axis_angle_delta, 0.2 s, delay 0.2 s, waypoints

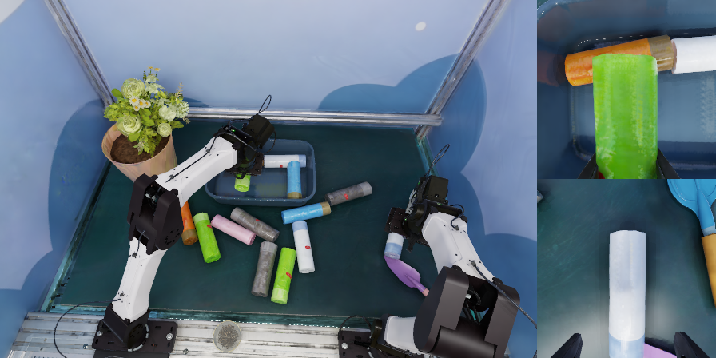R 285 -393 90, 32 -12 -94, -35 -94 0, 72. L 459 66 117, 42 11 -90, 0 -99 -12, 38. Camera -96 -42 870, 56 4 -82, 5 -100 -1

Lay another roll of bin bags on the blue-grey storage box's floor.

right position: 1.8 -0.5 -6.0; rotation: -0.51 -0.47 0.72 0.6; gripper: 7.2
left position: -0.1 1.0 -6.0; rotation: -0.86 -0.22 -0.46 0.2; gripper: 2.7
